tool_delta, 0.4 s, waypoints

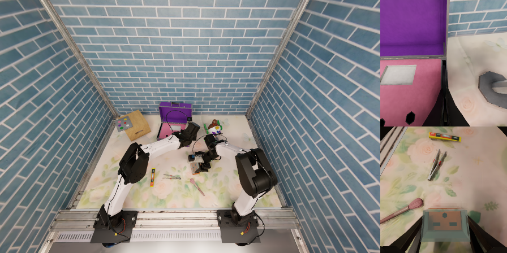R 37 756 313, -63 76 -15, -22 0 97, 73. L 3 701 535, 7 62 78, 100 -1 -8, 4. Camera 801, 1 77 64, 100 -1 0

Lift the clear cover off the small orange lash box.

R500500500500500500495 L496500503500500500497
